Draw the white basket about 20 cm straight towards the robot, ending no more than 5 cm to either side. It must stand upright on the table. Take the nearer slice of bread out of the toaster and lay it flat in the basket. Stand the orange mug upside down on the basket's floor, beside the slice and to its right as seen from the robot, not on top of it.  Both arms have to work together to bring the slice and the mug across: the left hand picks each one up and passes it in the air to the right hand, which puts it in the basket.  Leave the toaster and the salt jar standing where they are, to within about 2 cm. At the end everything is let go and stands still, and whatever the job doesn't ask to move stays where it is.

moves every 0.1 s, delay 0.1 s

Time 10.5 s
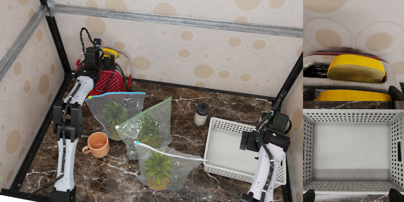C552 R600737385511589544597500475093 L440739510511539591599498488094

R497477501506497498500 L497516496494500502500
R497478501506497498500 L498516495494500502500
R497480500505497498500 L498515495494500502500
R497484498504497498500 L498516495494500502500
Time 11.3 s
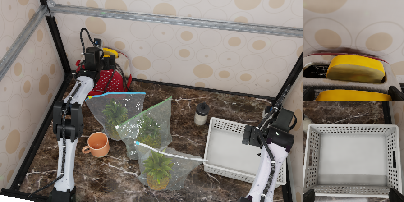C552 R600728387511585551597501476093 L440739510511539591599498488094

R497485498504498498500 L497516495494500502500
R497489498503498498500 L498516495494500502500
R497494497502498498500 L498516495494500502500
R497495497502498498500 L498516495494500502500
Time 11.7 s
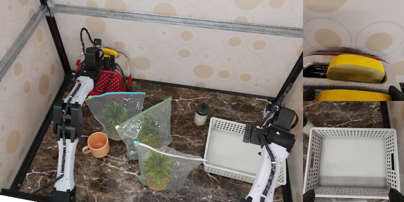C552 R600725388512584553597501476093 L440739510512539591599498488094

R497495497502498498500 L497516495494500502500
R497495497502498498500 L497516495494500502500
R497496497 L497516495493500502500
R498499498 L498516495493500502500
R499502500 L498515495494500502500
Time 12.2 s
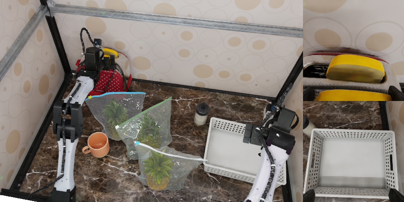C552 R600723387513582555597500477093 L440739510512539591599498488094

R500504500 L498514496494500502500
R500504500 L497515496494500502500
R500503501 L497515496494500502500
L497514496494500502500
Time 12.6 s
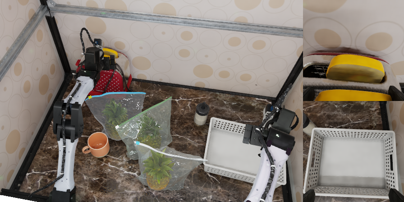C552 R600724387512583555598500478093 L440739510512539591599498488094

L497515496494500502500
L498514496494500502500
L498510495494500502500
L498506494494500502500
L498497493494500502500
L499487492494500502500
L499484493495500502500
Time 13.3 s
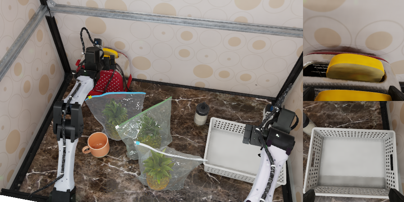C552 R600724387512583555598500478093 L440739510511541590599498488094

L499482494497500502500
L499482497
L499483499
L500482501503500501500
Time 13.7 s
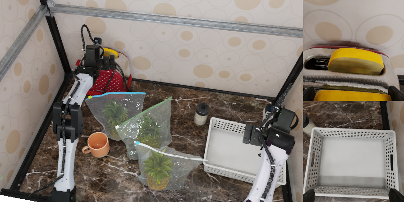C552 R600724387512583555598500478093 L440738507510547587599498489094

L499482502504500501500
L499482502504500500500
L500483502504500500500
L500483502505500500500
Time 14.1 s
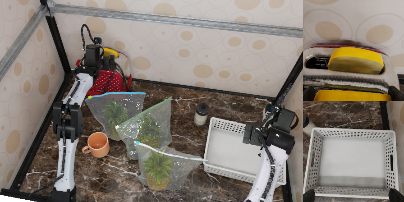C552 R600724387512583555598500478093 L440738507510548587599499489094

L500484503505500500500
L501485503505501499500
L500485503505500499500
L501486503504500499500
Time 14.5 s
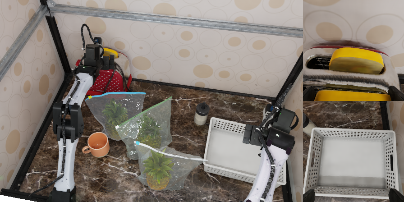C552 R600724387512583555598500478093 L440738507510548587599500489094

L501487503504500499500
L501488502504500499500
L501493502503500499500
L501495501
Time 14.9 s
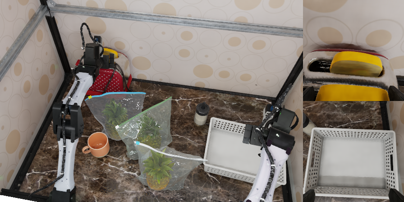C552 R600724387512583555598500478093 L440736507510547588599500489094

L501495501
L500497500
hold
hold
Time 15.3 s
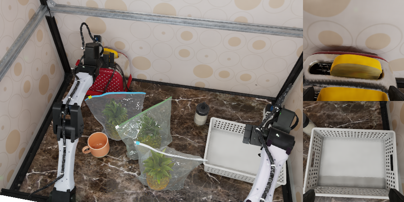C552 R600724387512583555598500478093 L440734508510545589599500489094

hold
hold
hold
L500497499
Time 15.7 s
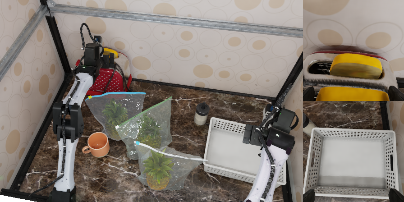C552 R600724387512583555598500478093 L440735508510545589599500489094

L500496499
L500496499
L501498500
L503500500
L503506500
L504511501
L504510501
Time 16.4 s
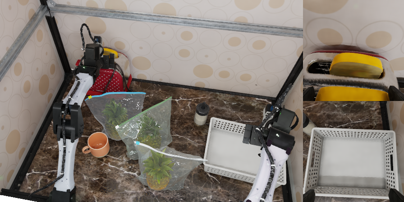C552 R600724387512583555598500478093 L440737508510545589599500489094

L504508501
L502509500
L501511500
L501513500
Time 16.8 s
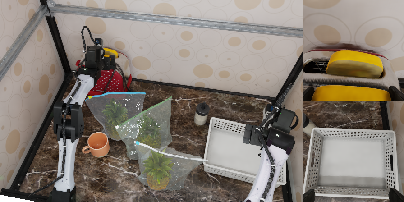C552 R600724387512583555598500478093 L441739509510544589599500489094

L501511499
L501513499
L501515498
L501515498497500500500
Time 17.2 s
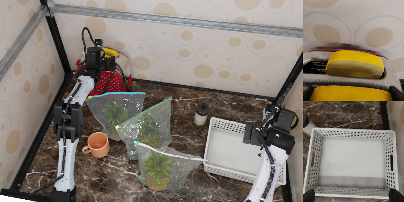C552 R600724387512583555598500478093 L441740509510542590599500489094

L501514498496500500500
L501513497496500501500
L501513497495500501500
L501513497495500501500
L501513497495500501500
L501513497495500501500
L501513497496500501500
L501512497496500500500
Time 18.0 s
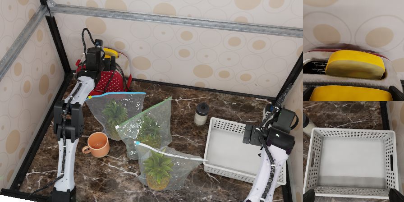C552 R600724387512583555598500478093 L441740509510542590599500489094

L501511497496500500500
L501511498496501500500
L501511498496501500500
L501510498497501500500
L500509498497500500500
L500509498
L501509498
L501509498497500500495
L500509498497500500495
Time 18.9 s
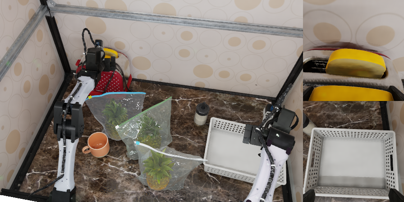C552 R600724387512583555598500478093 L440741509510542590599500490094

L501509499497501500492
L501508499498501500495
L501507499498500500495
L501508499498500500506
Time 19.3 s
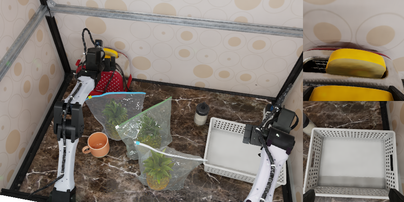C552 R600724387512583555598500478093 L440741509509542590599500490093

L501508499
R496499502501498501495 L501505499
R493497504503497501495 L501501499
R484494509506493501492 L501491499
R475490514510490502492 L501481499
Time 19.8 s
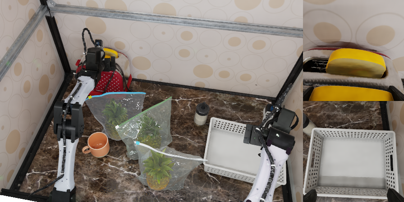C552 R600724387512582555598500479088 L440741509509543590599500490093

R464487519513485502492 L501468500501500500500
R458485520516483503492 L501454503505500499500
R467488516513486503492 L500454507509500499500
R469489516513487503492 L500444508514500498500
